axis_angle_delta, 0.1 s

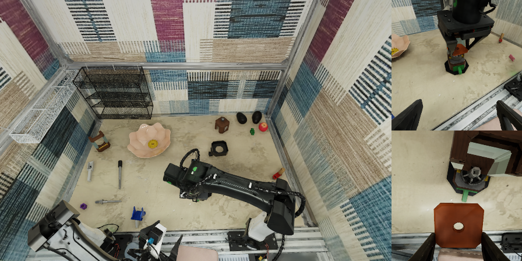R 151 -65 160, 23 0 -97, -7 -100 -2, 55. L 5 27 190, 81 -48 -33, -51 -86 -1, 90. Camera -132 -73 893, 64 -1 -77, -3 -100 -1

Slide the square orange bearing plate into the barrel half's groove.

right position: 1.9 -1.7 0.2; rotation: -0.14 -0.18 -0.97 10.8; gripper: 4.4
left position: 0.0 0.0 0.0; gripper: 9.0
